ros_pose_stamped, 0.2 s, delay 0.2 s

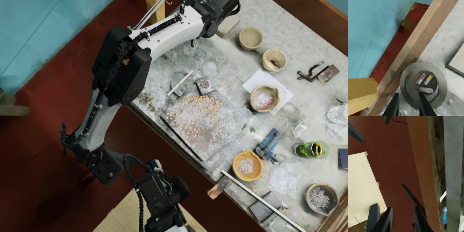R 121 -23 -7, 37 11 -92, 92 -20 34, 31. L 537 314 87, 34 61 -72, 58 -74 -35, 26. Camera 145 21 740, 17 14 -97, 69 -72 2
right_pose: {position: {x: 0.1207, y: -0.0227, z: -0.0072}, orientation: {x: 0.752, y: 0.630, z: 0.179, w: 0.078}}
right_gripper: {position: 0.0307}
left_pose: {position: {x: 0.5374, y: 0.3144, z: 0.0871}, orientation: {x: -0.894, y: -0.244, z: -0.263, w: 0.269}}
left_gripper: {position: 0.0260}

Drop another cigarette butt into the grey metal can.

right_pose: {position: {x: 0.1206, y: -0.0228, z: -0.0073}, orientation: {x: 0.752, y: 0.630, z: 0.179, w: 0.078}}
right_gripper: {position: 0.0310}
left_pose: {position: {x: 0.4823, y: 0.3017, z: 0.0970}, orientation: {x: -0.923, y: -0.155, z: -0.250, w: 0.249}}
left_gripper: {position: 0.0208}
